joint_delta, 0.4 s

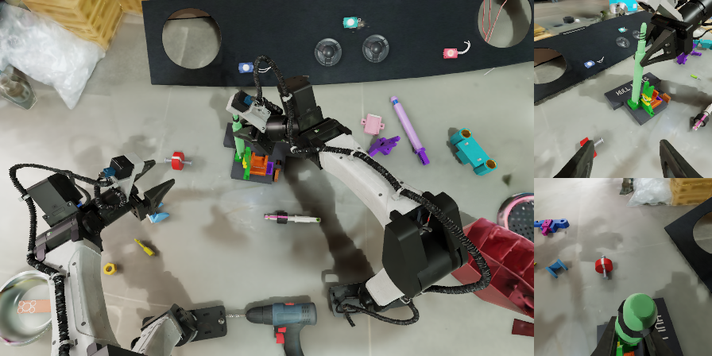R joints 20 103 75 -12 -38 -26, 417 32 195, 36 78 -51, 91 -42 -2, 22. L joints 25 77 53 -33 66 55, 323 211 224, 58 -74 -34, -79 -62 0, 59. Camera 87 17 829, 30 -5 -95, -15 -99 0

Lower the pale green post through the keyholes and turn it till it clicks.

R576436404612769700478 L500500500500500500501
